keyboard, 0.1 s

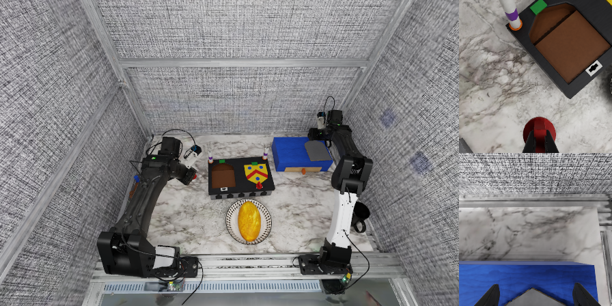R 479 759 748, -1 77 64, 100 0 1, 65. L -157 670 432, 28 87 40, 81 2 -59, 8. Camera 889, 0 77 63, 100 0 0

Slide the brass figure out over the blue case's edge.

L> x8
